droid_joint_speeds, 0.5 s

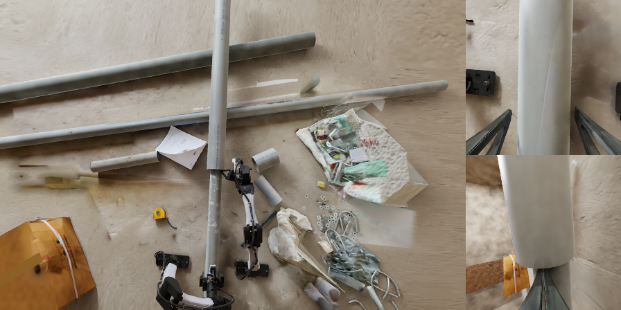R joints 11 141 118 -18 -51 48, 573 -3 129, 32 86 -41, 0 -43 -90, 0. L joints -111 104 73 -79 -22 -117, -28 -4 84, 46 16 -87, 8 -99 -13, 91. Camera 378 -85 1459, 23 2 -97, 10 -100 0

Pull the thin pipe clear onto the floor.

[0.00, 0.00, 0.00, 0.00, 0.00, 0.00, 1.00, 0.67, -0.31, 0.12, -0.10, -0.16, 0.74, 0.00]
